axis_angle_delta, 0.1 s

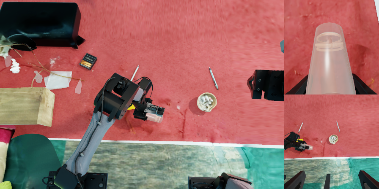R 276 -297 618, 50 -1 -86, -2 -100 -1, 92. L 334 6 50, -16 -32 -93, -96 26 8, 64. Camera 50 21 1105, 35 1 -94, 4 -100 0

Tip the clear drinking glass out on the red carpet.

right position: 0.0 0.0 0.0
left position: 1.1 -2.2 1.2; rotation: -0.96 -0.26 -0.07 6.8; gripper: 4.0
